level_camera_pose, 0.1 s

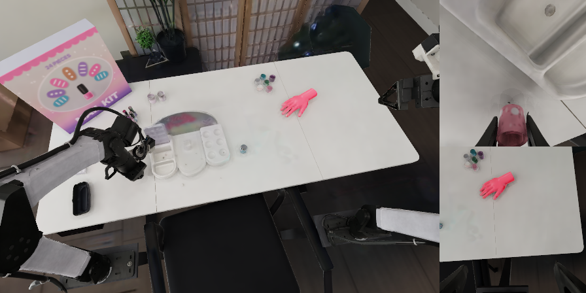R 443 397 321, -7 87 48, 99 1 12, 92. L -290 686 224, 0 100 -1, 85 -1 -52, 29. Camera 724, 0 90 43, 100 0 0
R611599330493587548599501512092 L428672306500600499585499448029

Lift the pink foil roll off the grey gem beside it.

L427671306500600499585499447027
